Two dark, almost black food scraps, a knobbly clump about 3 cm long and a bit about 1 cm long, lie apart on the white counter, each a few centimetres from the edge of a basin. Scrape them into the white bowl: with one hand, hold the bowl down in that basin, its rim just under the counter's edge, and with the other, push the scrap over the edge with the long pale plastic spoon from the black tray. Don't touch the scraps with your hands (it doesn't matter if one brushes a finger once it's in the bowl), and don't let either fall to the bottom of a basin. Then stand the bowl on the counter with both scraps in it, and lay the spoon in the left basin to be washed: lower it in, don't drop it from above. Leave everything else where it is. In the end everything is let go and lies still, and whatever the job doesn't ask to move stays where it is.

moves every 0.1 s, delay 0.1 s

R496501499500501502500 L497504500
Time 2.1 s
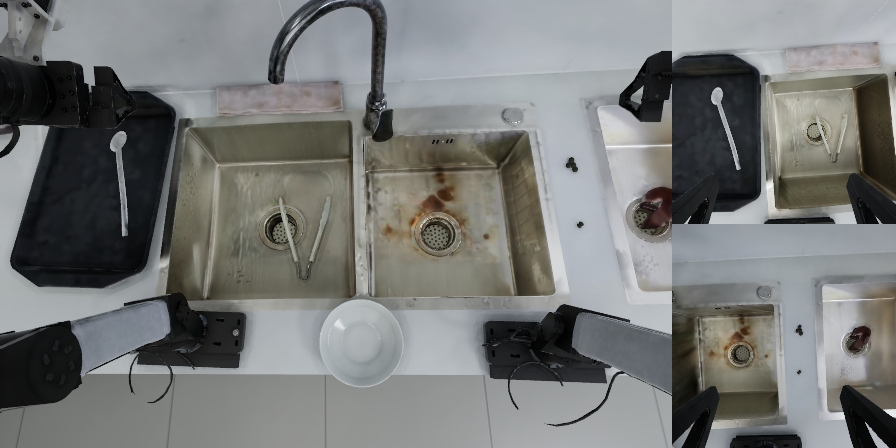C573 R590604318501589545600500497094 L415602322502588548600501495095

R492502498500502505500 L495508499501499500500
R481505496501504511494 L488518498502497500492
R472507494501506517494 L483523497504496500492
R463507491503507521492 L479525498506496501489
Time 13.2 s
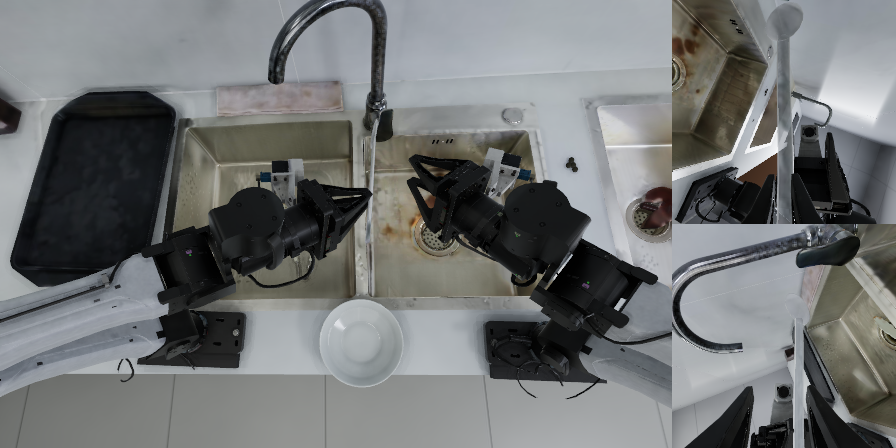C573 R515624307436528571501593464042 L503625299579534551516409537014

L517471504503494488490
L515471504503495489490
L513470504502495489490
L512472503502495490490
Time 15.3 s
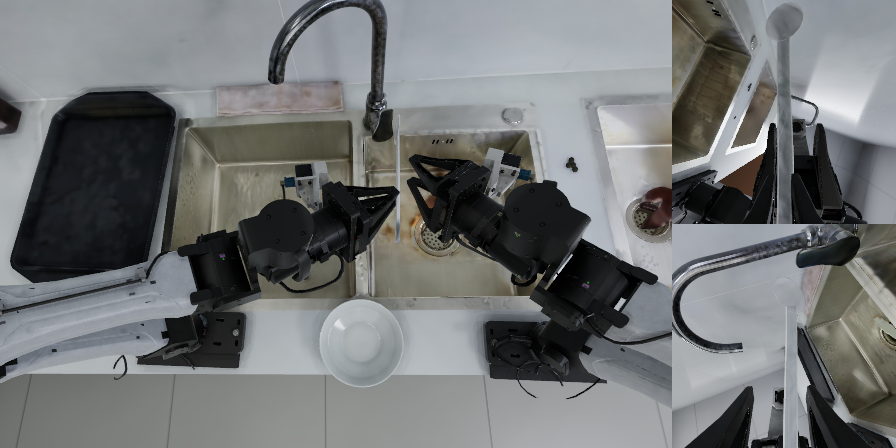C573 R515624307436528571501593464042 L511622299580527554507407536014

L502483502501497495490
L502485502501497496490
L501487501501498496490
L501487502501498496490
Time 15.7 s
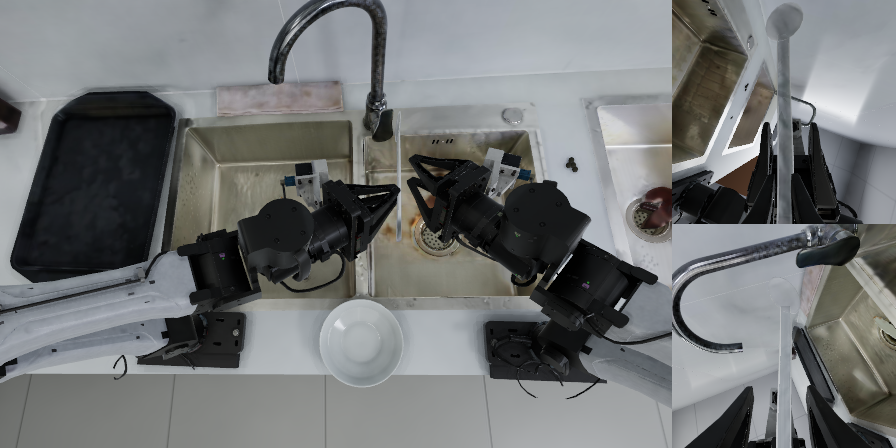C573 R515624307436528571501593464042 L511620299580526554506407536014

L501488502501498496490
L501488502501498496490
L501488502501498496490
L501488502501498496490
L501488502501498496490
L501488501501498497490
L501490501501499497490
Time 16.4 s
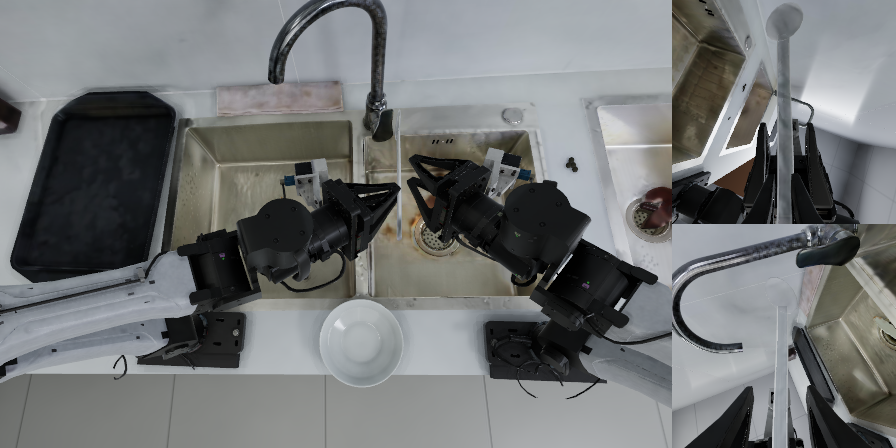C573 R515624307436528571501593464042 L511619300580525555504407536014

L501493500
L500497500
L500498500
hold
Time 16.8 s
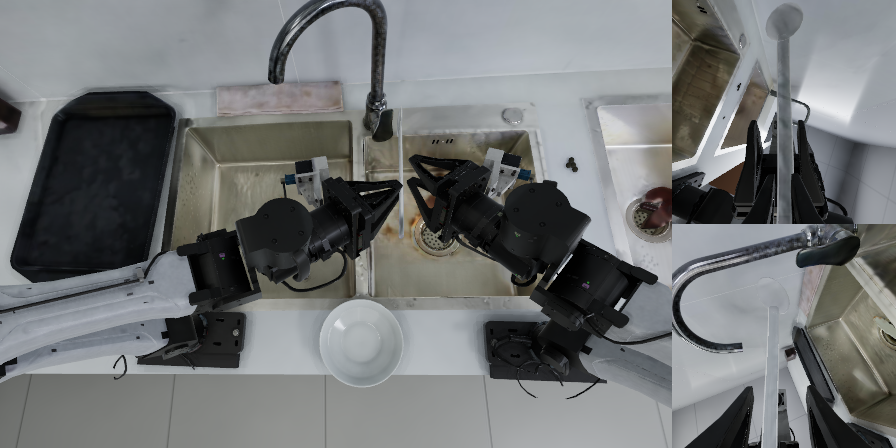C573 R515624307436528571501593464042 L512618300580523556502406535014

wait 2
R499500502501499501500
R498500505
R496500510502498503500
R496500513502498504500
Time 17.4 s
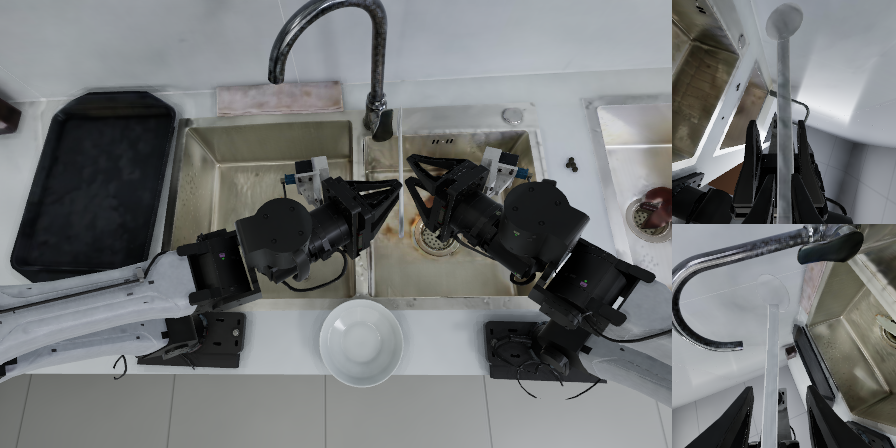C573 R515624307435528570501593464042 L512618300580523556502406535014

R496499511502498505500
R495499508502498504500
R495500506502498503500
R495503507
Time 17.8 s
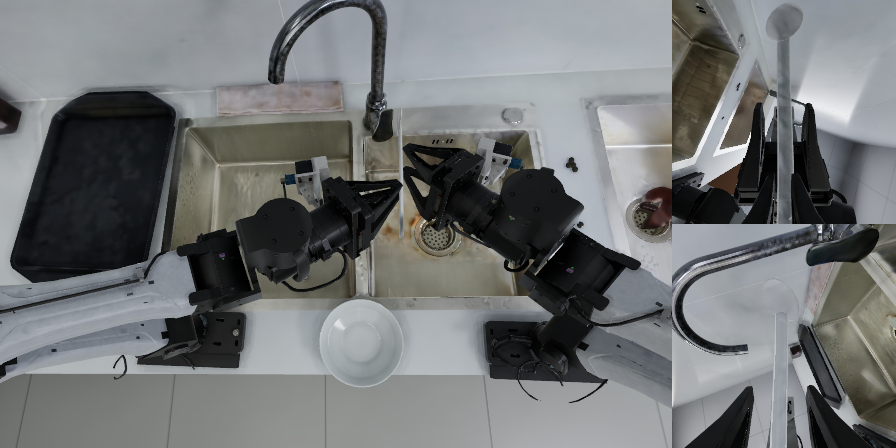C573 R513624311433524570498594466042 L512618300580523556502406535014

R497503506
R497503506
R497501506
R499501505
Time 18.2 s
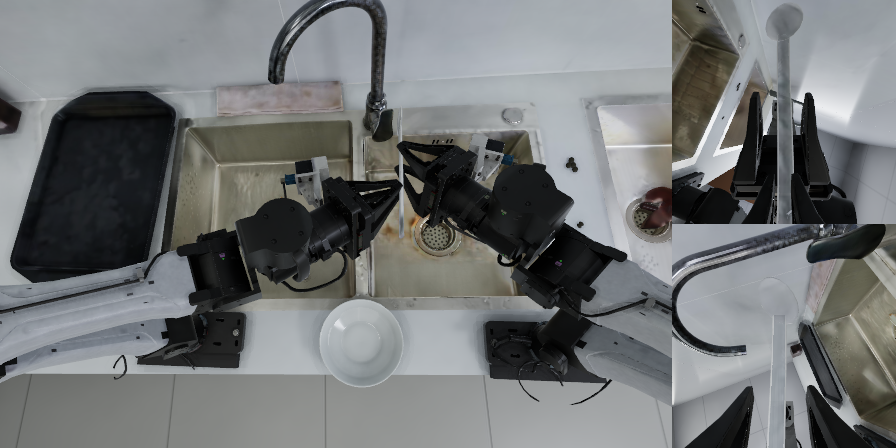C573 R511625313432524569498594466042 L512618300580523556502406535014

R500499504
R501497503
R501498502
R502498502
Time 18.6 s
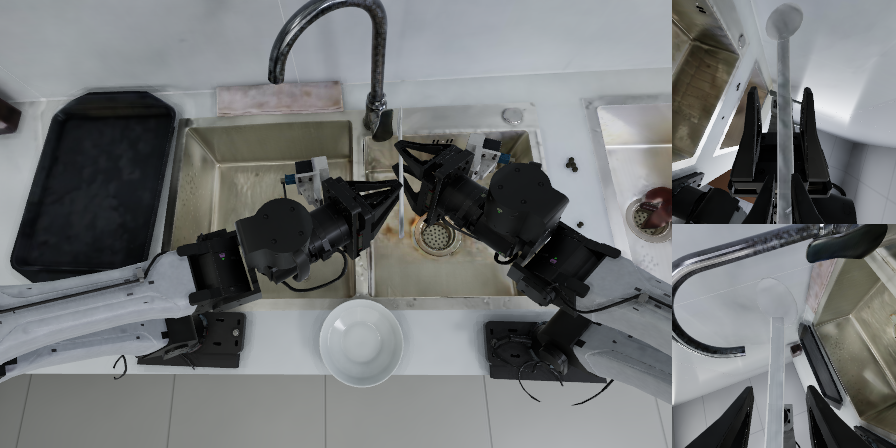C573 R511625313432524569498594466042 L512618300580523556502406535014

R502499502
R502499502
R502499502
R502499502
R502499502
R502499502
R501499502
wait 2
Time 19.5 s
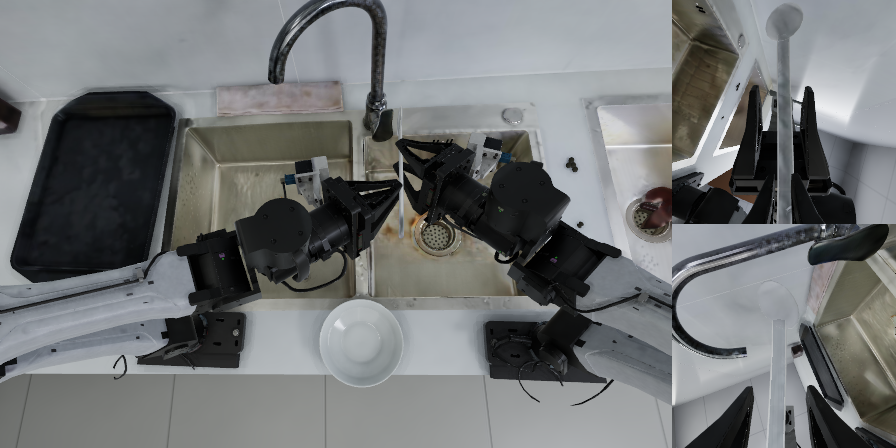C573 R511625314432523570497594466042 L512617300580522556502406535014

hold
hold
R500500500500500500460
R500500500500500500460
R500500500500500500481
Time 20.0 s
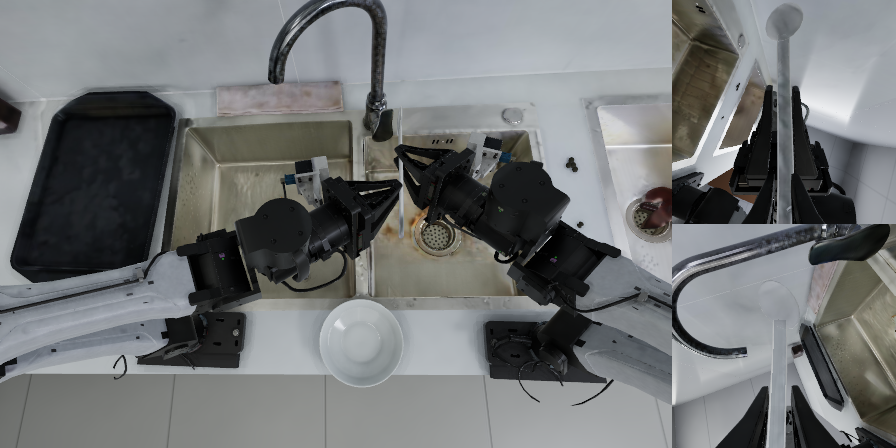C573 R511625314432523570497594466016 L512617300580523556502406535014

R500500500500500500488
R500500500500500500488
R500500500500500500488
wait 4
L500500500500500500529
L500500500500500500529
L500500500500500500523
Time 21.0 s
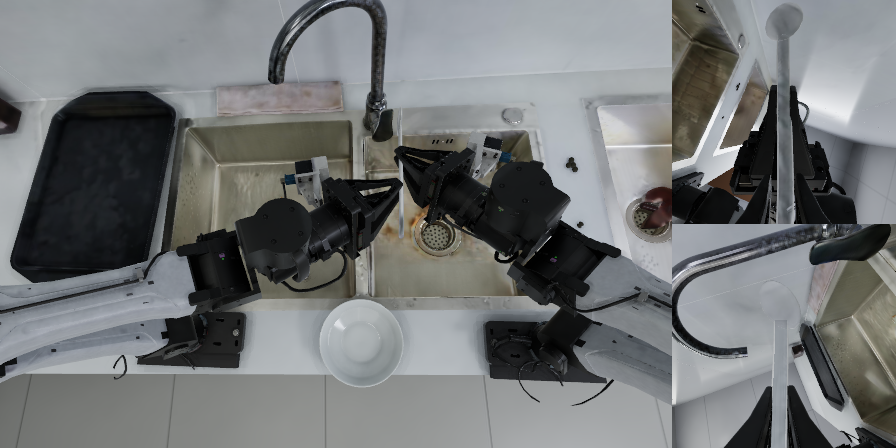C573 R511625314432523570497594466013 L512617300580522556502406535030

hold
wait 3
R507502500499501500490 L495500497
R514504501498502500490 L489499493
R528508501496504499490 L481500486500501503500
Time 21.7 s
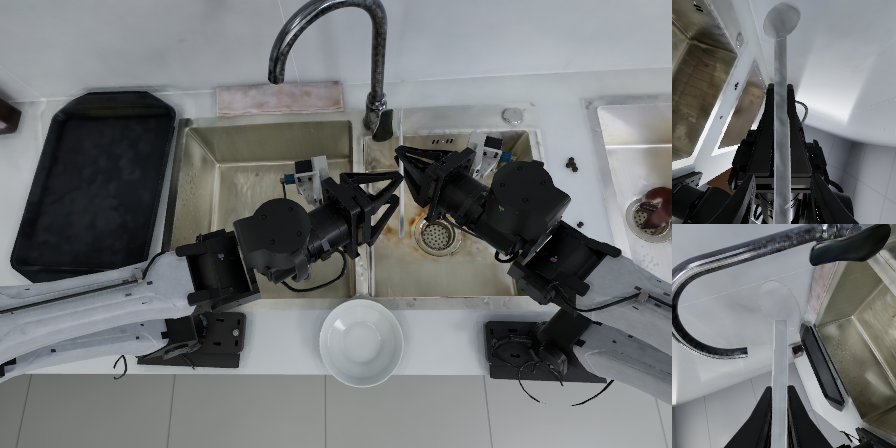C573 R512625314432523570497594466013 L511616299580521556501406534042

R538513499494505498490 L474508482499502506500
R539520497492505497490 L473519482498502509500
R539529494489504496490 L475531481498505515500
R538533493488503496490 L477538480498507518500
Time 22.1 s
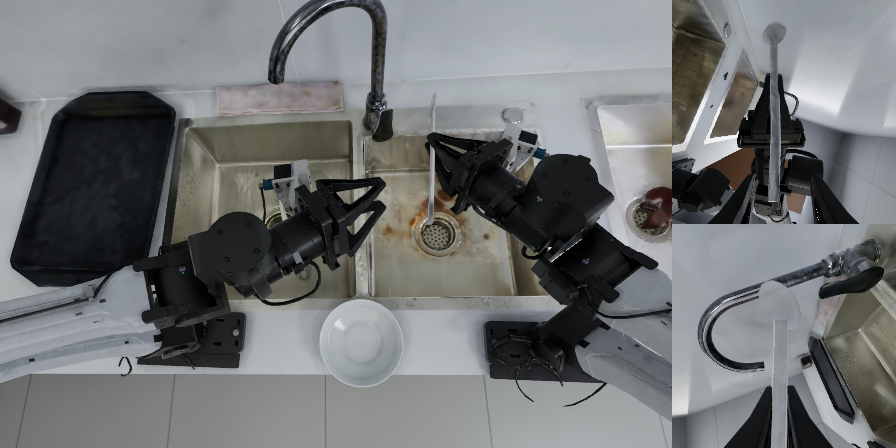C573 R523622318438521576492594467013 L505609294582517554497405533042

R539533492487502496490 L478541478499509521500
R539532491487502496490 L478543474500512522500
R537531490487501496490 L479544472500514523500
R535531489487501497490 L479546472500514523500
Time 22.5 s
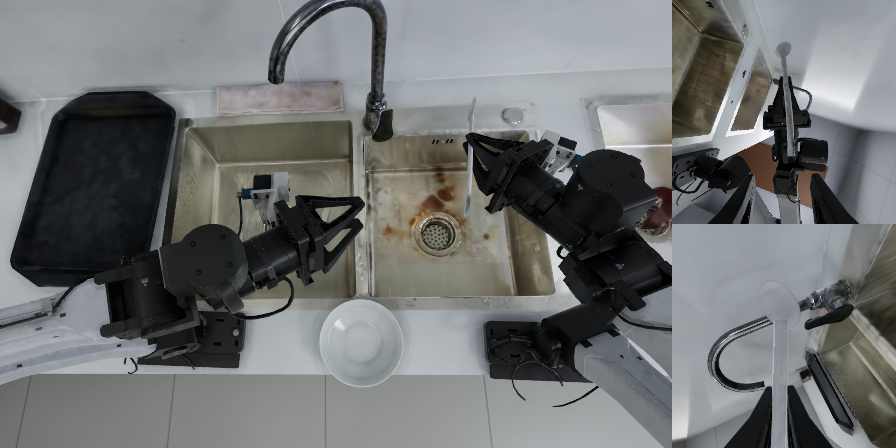C573 R538625319446527579490592462012 L498612288584524549509406532042

R534531488487500498490 L479547471500515524500
R534529487487500498490 L478547470500515524500
R533527487488500499490 L478545471500515523500
R531524486488499499490 L477543471500515523500
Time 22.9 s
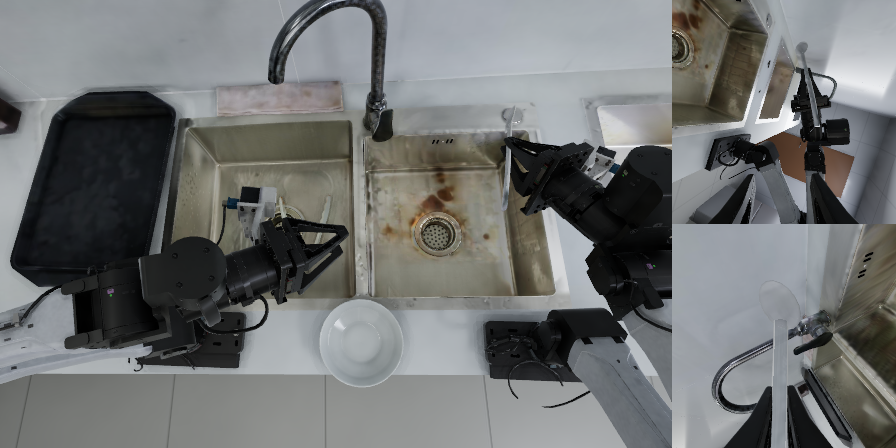C573 R553631320453535581488589455012 L493617280585535539525408529042

R531520487490499500490 L477542472500515523500
R529516488491499500490 L477541473500514522500
R528515487491499500490 L478538474501514521500
R528517485491498501490 L479537474501515520500
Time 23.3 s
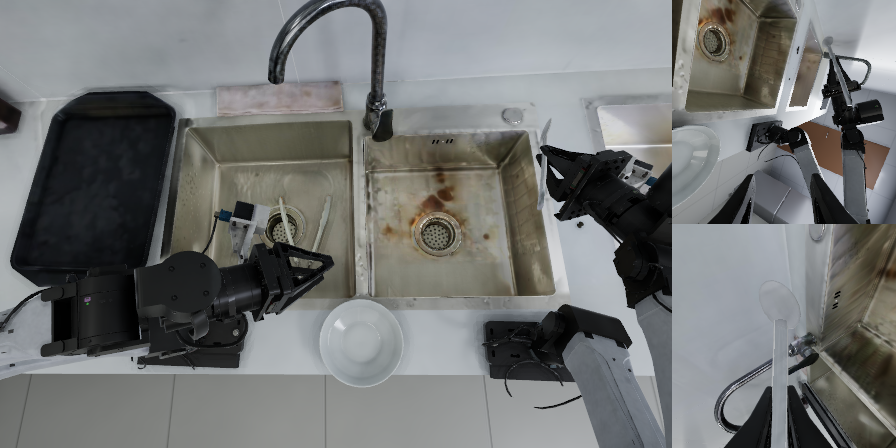C573 R568635319460542581486585449012 L488624272583548529542413525042

R527517484492499501490 L480537476501514519500
R526518482492499501490 L480538477501514519500
R524517481493499501490 L480539477501514519500
R524516482493499501490 L481541478501514519500
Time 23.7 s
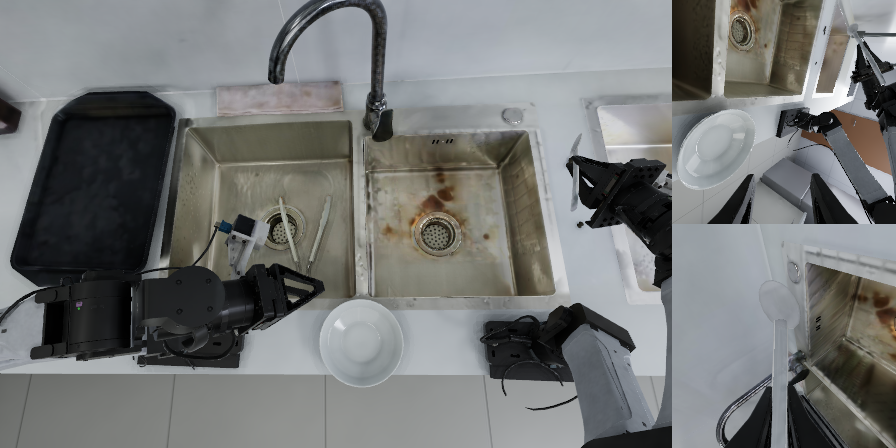C573 R581640316466549580483581443012 L484631265579559519556419518042

R523515477493499501490 L480544478501514520500
R521514473493499502490 L479547478501514520500
R518513471493500502490 L478548479501514520500
R511515468493499503490 L479550480501513521500
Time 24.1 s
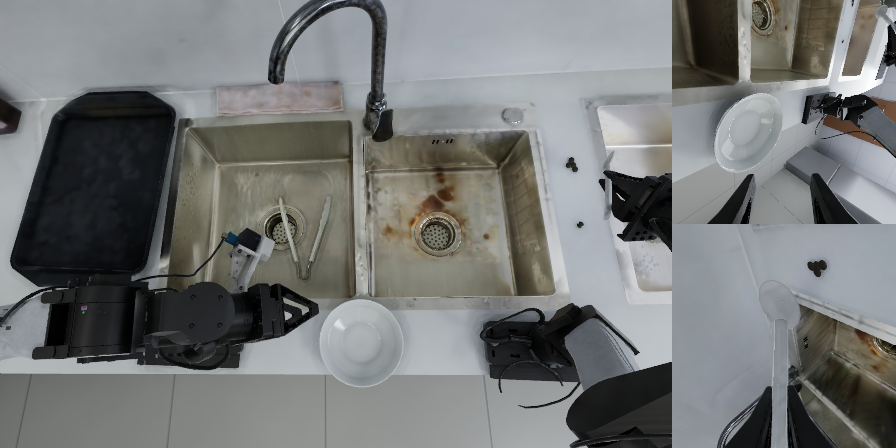C573 R595644311473555579481577439012 L481638258573567510566426510042

R504516468494499504490 L481549482501512520500
R500515470495498504490 L483546484501511518500
R491515476497497505490 L487542488501508514500
R485513482499496505490 L491537492501505511500
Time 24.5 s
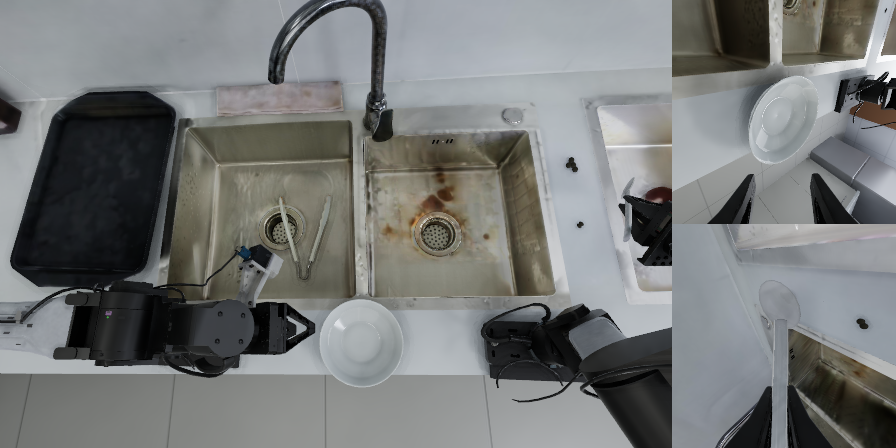C573 R602649303477561576480574435012 L479648253565576503576435502042

R481512486499496505490 L495532494501504508500
R479513488499497507490 L497528497501502507500
R478513489499498509490 L498524498501502505500
R480512490499499509490 L497521499501501505500
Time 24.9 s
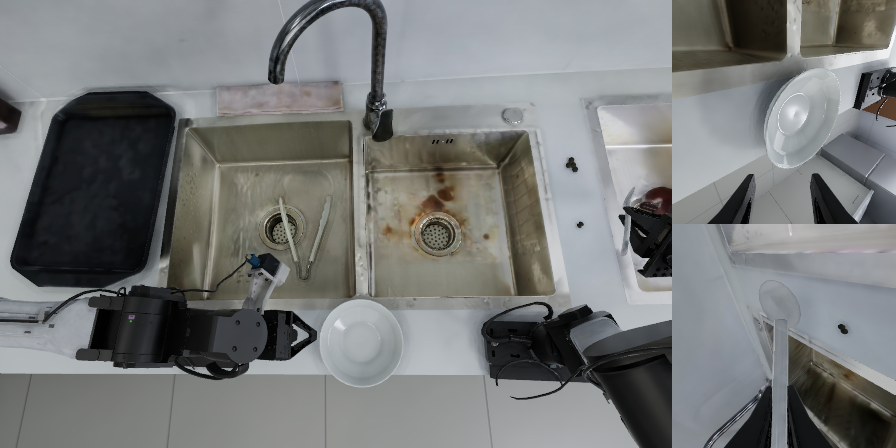C573 R603651299478561576484574435012 L479655251561579500579439499042

R480511491499499509490 L496521499501501505500
R479511491499499509490 L496522499501501505500
R479511491499499510490 L496523500501500506500
R479510492499499510490 L494522501501500506500
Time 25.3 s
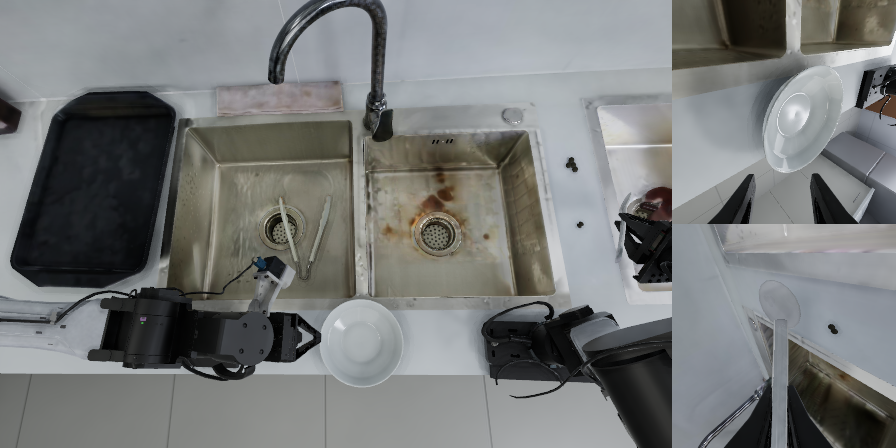C573 R602654298478562575485574435012 L480657250562579500579438498042

R480507494500499510490 L494518501501500505500
R481506496500499510490 L492516502501500505500
R481504496500500510490 L492515502501500505500
R481504497500500510490 L491516502501500506500
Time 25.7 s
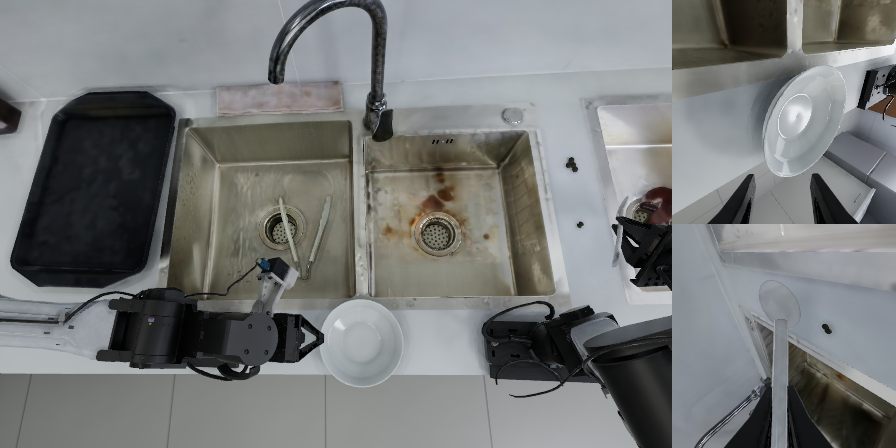C573 R602655297478562575486574435012 L481658250562579500579438498042

R481504497500500510490 L490516502501500506500
R482503497500500510490 L490516502501500506500
R483502497500500510490 L490517502501500506500
R483502497500500510490 L490517502501500506500
R483502497500500510490 L489517502501500507500
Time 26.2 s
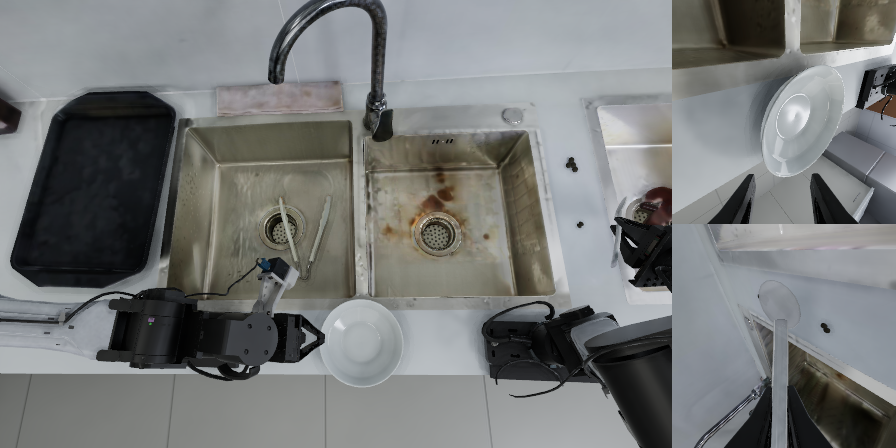C573 R601655296477562575485574434012 L481658250562578499578438498042

R483502497500500510490 L490516502501500507500
R483502497500500510490 L490516502501499506500
R484503497500500509490 L490516502501500506500
R487502498500500507490 L490516502501500506500
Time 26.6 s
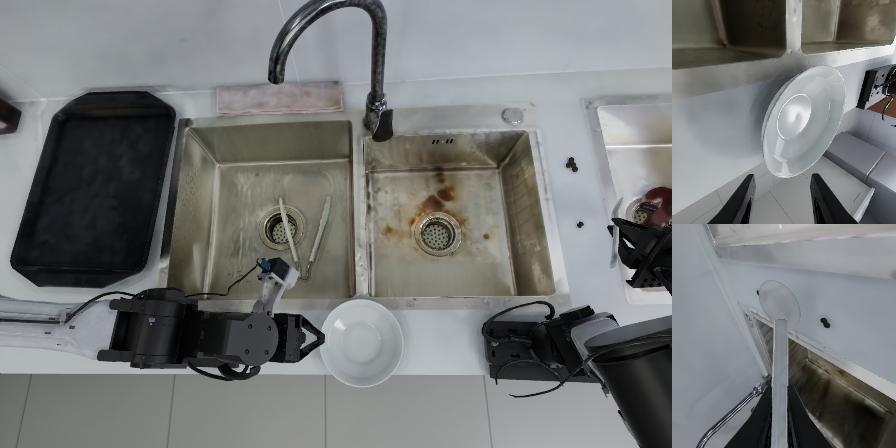C573 R600655296475561575483574435012 L481658250562578499578438498042

R493501499500500504490 L490516502501500506500
R496500500 L489516502501499506500
R497500500 L489516502501499507500
R497500500 L489516502501500506500
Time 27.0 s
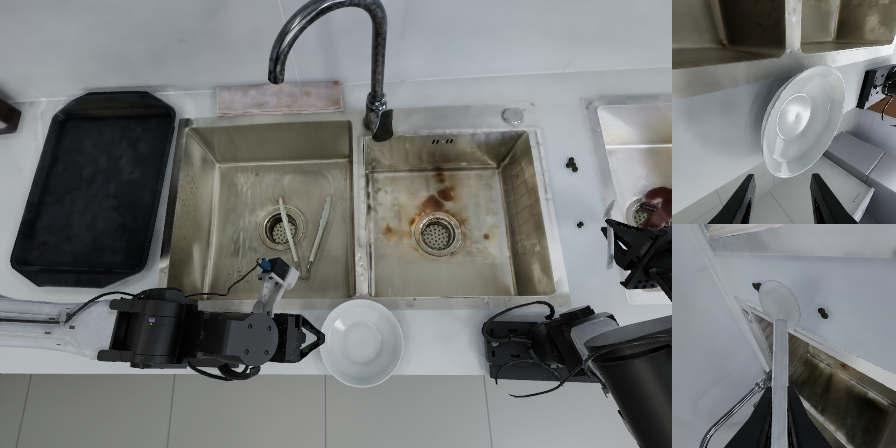C573 R598655296473560575480573435012 L481658250562578499578438498042

R497501500 L489516502501499506500
R497501500 L489516502501499506500
R497501499 L490516502501499507500
R497501500 L490516503501499507500
R497500500 L490516503501499507500
R497500500 L490515503501499506500
R497500500 L490515503501499506500
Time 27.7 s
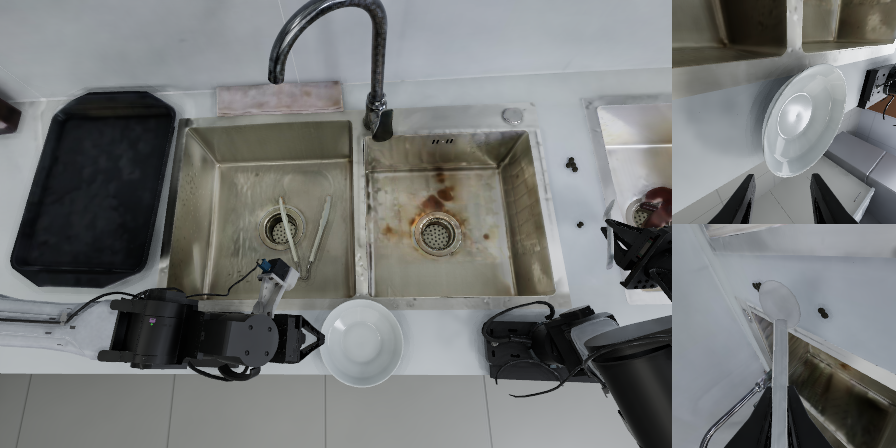C573 R598655296473560575480573435012 L481658249562579499579438498042

R497501500 L490515503501499506500
R497500500 L490515503501499506500
R497500500 L490518503501499506500
R498500500 L491521503501500506500
R498500500 L493525503500500506500
R498500500 L497526502500500505500
R498500500 L500527501500501505500
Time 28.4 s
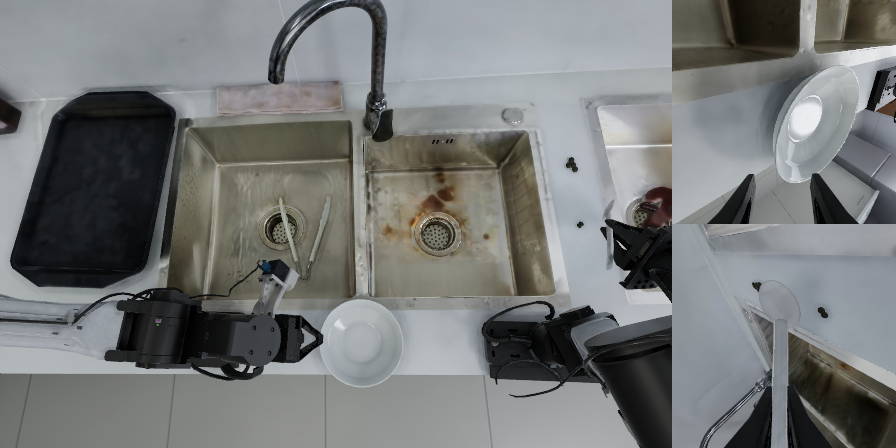C573 R598655296473560575480573435012 L480662250560580500580440498042

R498500500 L502525500500501504500
R498500500 L506523500
L508522500
L508519500
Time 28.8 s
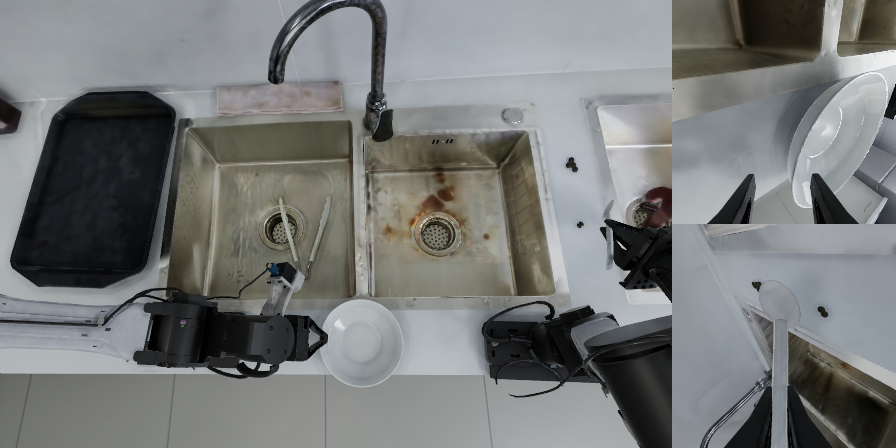C573 R597655296473560575480573435012 L482669250556583500582444498042

L506516500
L503510500499501499460
L500507500499501499460
L497506500500501501480
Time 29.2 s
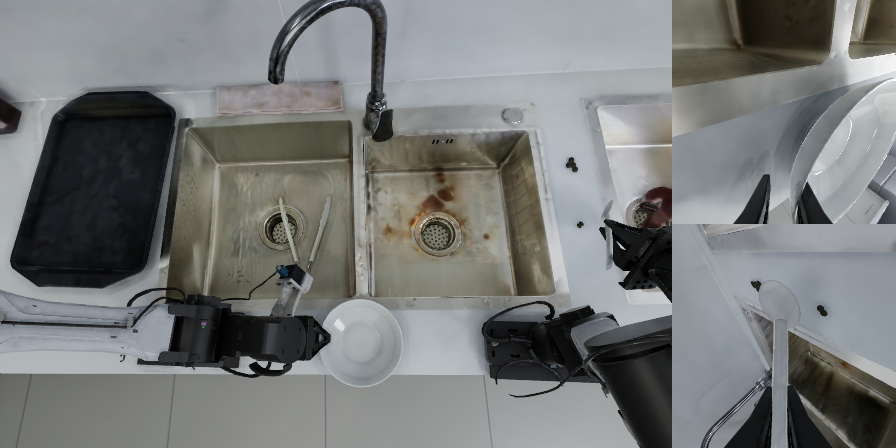C573 R597655296472560575479573435012 L485672250557582500582443498013

L494509500500502503494
L493509500500502503494
L493509500500502503494
L493503500500501503494
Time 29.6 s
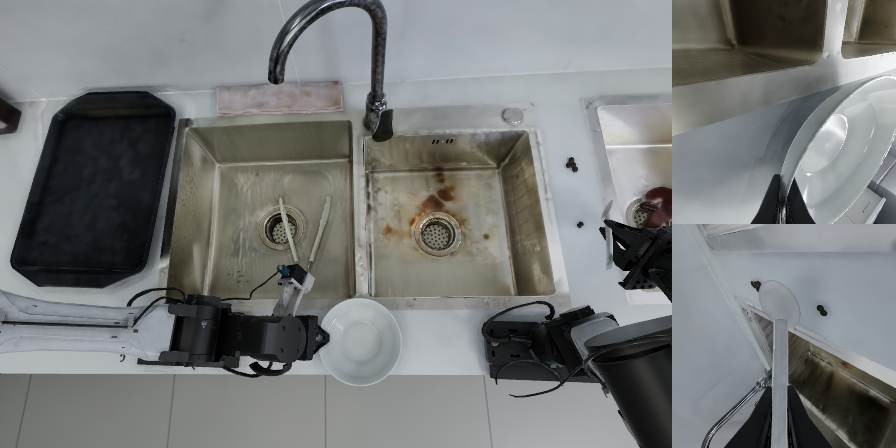C573 R597655296472560575479573435012 L485672250558581500581442498006

L493497501500501503494
L500484504500500503494
L508471507500499503494
L523466512500497501494
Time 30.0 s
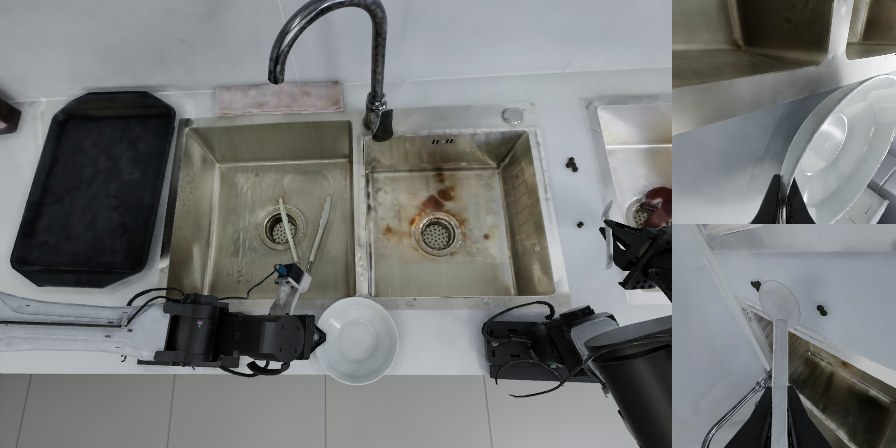C573 R597655296472560575479573435012 L484671251556583500583444499006

L532467516500497499494
L529477516500497500494
L530487517500497501495
L535490518499497499495
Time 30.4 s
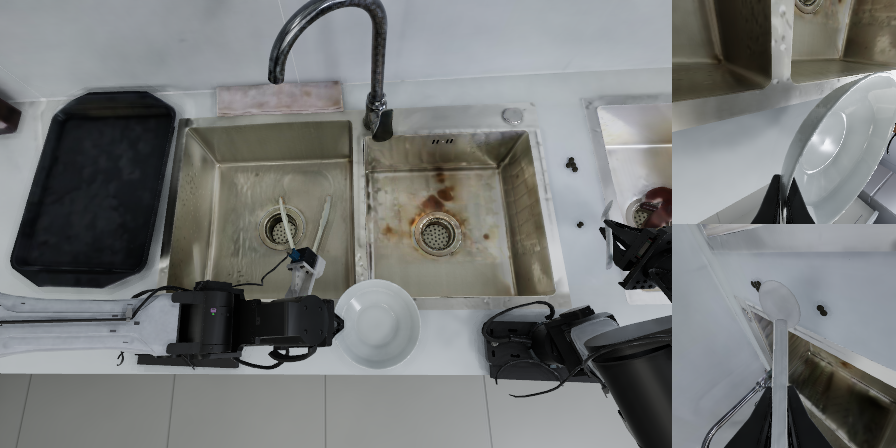C573 R597655296472560575479573435012 L493662256555583504583445504006

L540491521499497498495
L545491522500496496495
L549490522501497494495
L551490523501497493495
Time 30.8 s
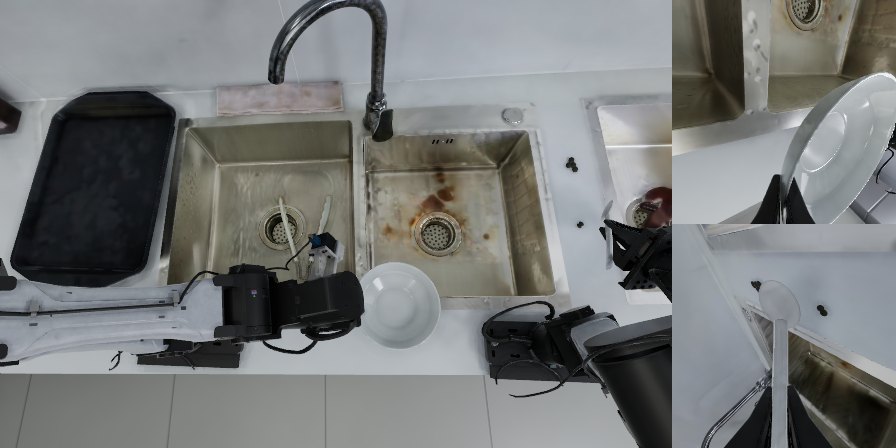C573 R597655296473560575479573435012 L502663263551586507585449510006

L538491518501498493495
L537491519501497494495
L539492520501497494495
L547494525501496495495
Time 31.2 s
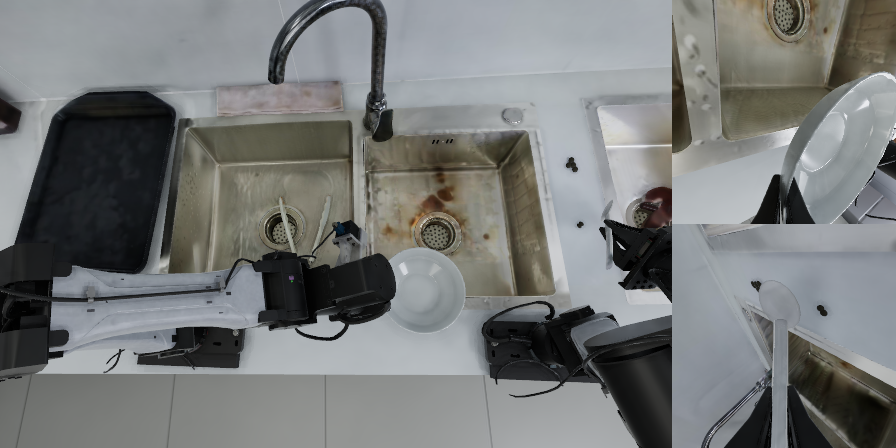C573 R597655296473560575479573435012 L512663269552585509584447513006

L537494520501497495495
L534498521501496495495
L534502524501495495495
L538506529501494495495
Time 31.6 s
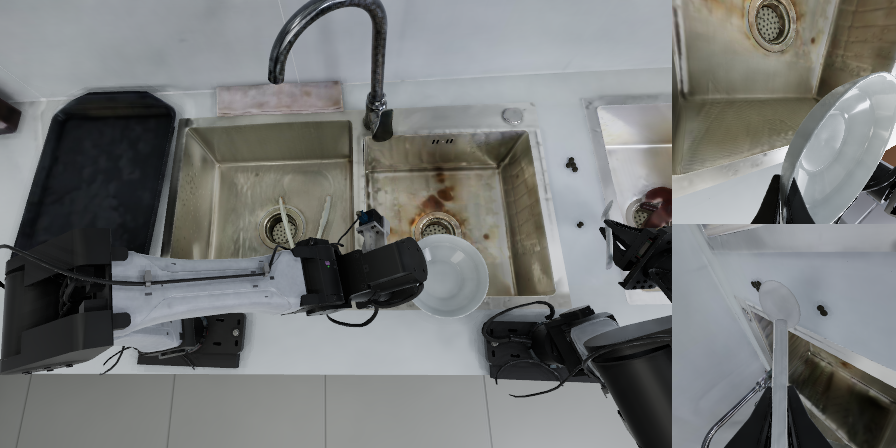C573 R597655296473560575479573435012 L522664274552585511583447516006

L537512532501493495495
L534514532501492495495
L532517533501492495495
L532519534502492494495
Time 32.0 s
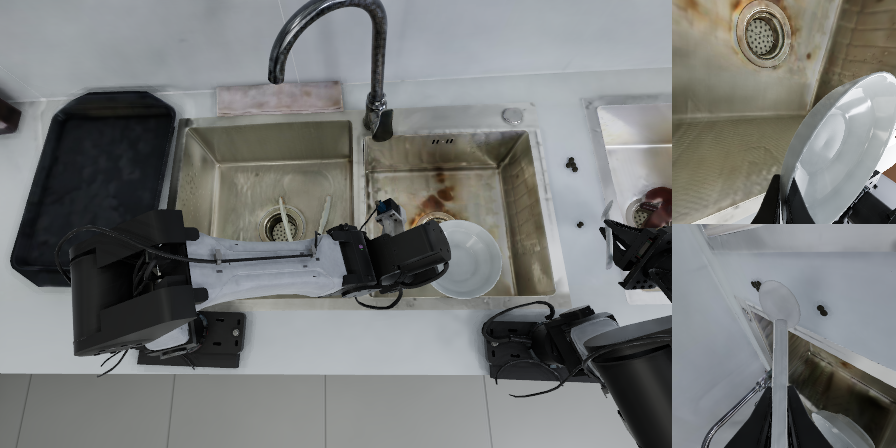C573 R597655296473560575479573435012 L530671282551585514582447521006

L532520535502492494495
L531519534502493494495
L535517532502494495495
L535514530502494495495
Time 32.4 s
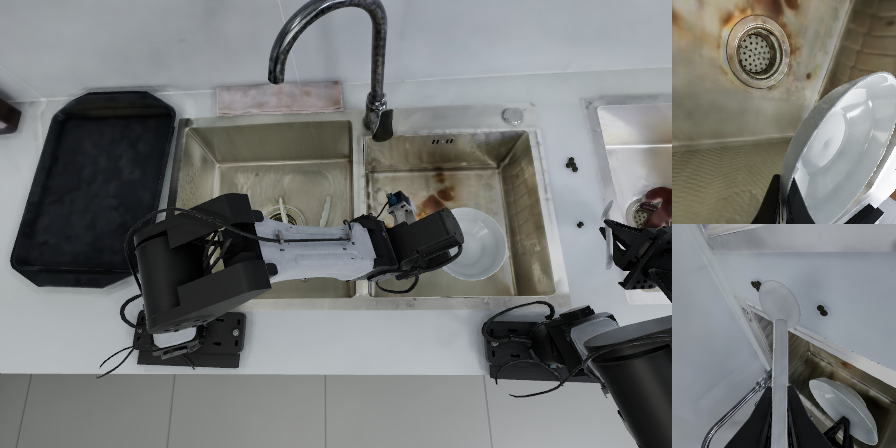C573 R597655296473560575479573435012 L537680291550585517581447526006

L534510526502495496495
L523505519501496496495
L519503516501497498495
L517503515
